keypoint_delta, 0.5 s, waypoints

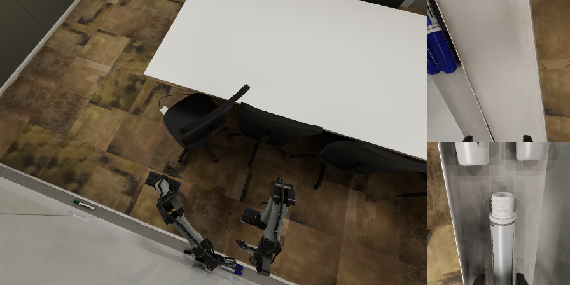R -53 1288 -180, -4 95 -30, -35 -29 -89, 24. L 216 1246 -197, -13 92 -37, 53 39 76, 37. Camera 1305, 0 94 35, 100 0 0

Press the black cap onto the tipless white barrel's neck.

R502501499496500498500503506 L500500500502501503498498496
